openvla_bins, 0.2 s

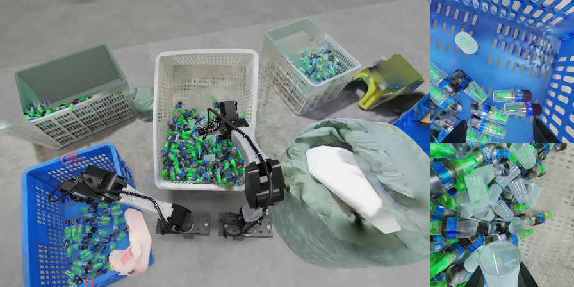R 23 -74 1013, -22 -9 97, -19 -97 -13, 29. L -591 246 1144, -20 15 97, 77 -59 25, 60. Camera 1304, 2 -50 -87

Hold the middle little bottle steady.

125 117 125 154 116 121 0 147 106 104 125 140 138 171
